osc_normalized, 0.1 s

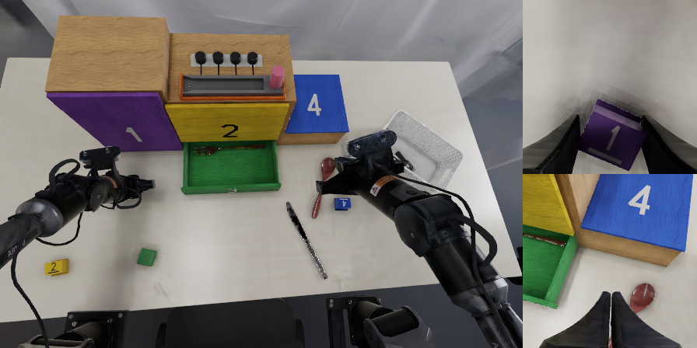R 321 -222 209, 62 15 -77, 24 -97 0, 0. L 334 262 23, 28 3 -96, 11 -99 0, 42. Camera 150 -6 707, 29 -10 -95, -5 -99 9

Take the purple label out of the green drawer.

[0.000, 0.000, 0.000, 0.000, 0.000, 0.000, 0.99, -0.001, -0.002, 0.002, 0.000, 0.000, 0.000, 1.00]
